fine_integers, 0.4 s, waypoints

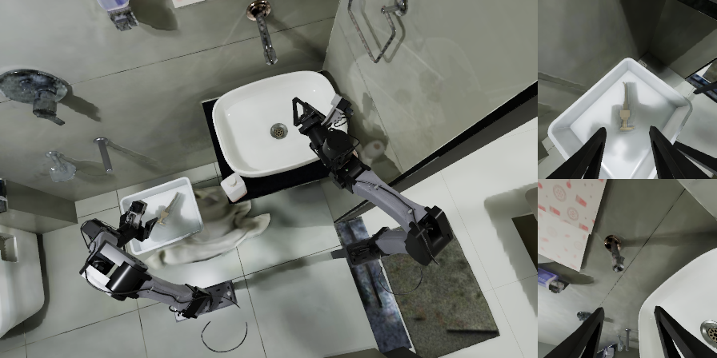R 448 -150 344, 99 16 -2, 6 -52 -85, 65. L 343 444 -11, 48 -52 -70, -70 -71 4, 56. Camera 48 64 1193, 25 -7 -97, -28 -96 0
44810,-14966,34442,-16524,7599,-14786,6470,34251,44421,-1067,24396,-9816,9909,5620

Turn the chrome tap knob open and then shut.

44810,-14964,34421,-16529,7595,-14789,6468,34736,44746,90,24397,-10017,10338,5560
